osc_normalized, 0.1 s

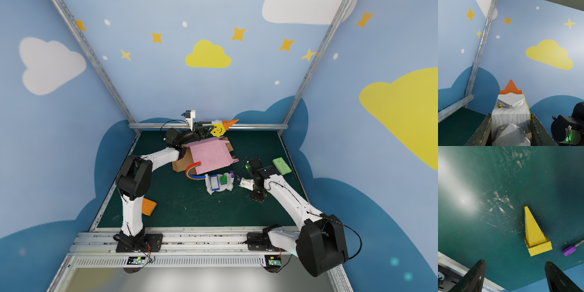R 207 -278 88, 9 -19 -98, 89 -42 16, 61. L 452 -30 343, 18 -91 36, -94 -6 32, 38. Camera -52 -56 800, 63 -2 -78, -1 -100 2

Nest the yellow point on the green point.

[0.040, -0.036, -0.003, -0.052, 0.041, 0.037, -0.34, 0.000, 0.000, 0.000, 0.000, 0.000, 0.000, 1.00]
